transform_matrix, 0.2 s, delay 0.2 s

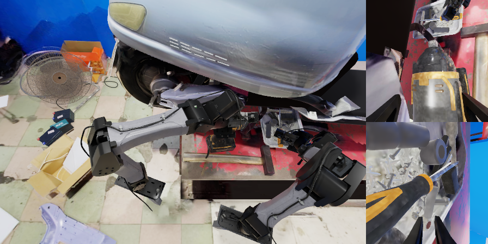R 461 -373 40, 78 13 -61, 62 -9 78, 18. L 299 -54 250, 60 -40 -69, -80 -37 -48, 81. Camera -83 -2 812, 48 17 -86, 34 -94 0
right matrix: -0.044 0.621 0.782 0.461 0.988 -0.091 0.128 -0.373 0.150 0.778 -0.610 0.040; gripper: 0.018
left matrix: 0.065 -0.797 0.600 0.299 -0.838 -0.370 -0.401 -0.054 0.541 -0.477 -0.693 0.250; gripper: 0.081

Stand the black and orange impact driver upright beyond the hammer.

right matrix: -0.042 0.621 0.783 0.408 0.988 -0.092 0.126 -0.380 0.150 0.779 -0.609 0.072
left matrix: 0.128 -0.809 0.574 0.261 -0.839 -0.397 -0.372 -0.024 0.529 -0.434 -0.729 0.278; gripper: 0.082
